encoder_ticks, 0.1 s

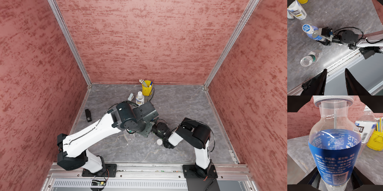R joints 50 115 32 76 1 0, 300 49 88, 64 75 -14, 76 -65 2, 61. L joints -64 86 104 -87 -6 -35, 144 39 289, 25 -27 -93, -50 -86 12, 40. Camera -118 51 875, 64 -1 -77, 1 -100 2
2613,3360,2413,2909,2056,2050,61,1323,3025,3237,1056,1974,1647,40

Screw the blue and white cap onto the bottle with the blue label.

2617,3389,2409,2950,2072,2060,20,1322,3025,3241,1053,1971,1649,41
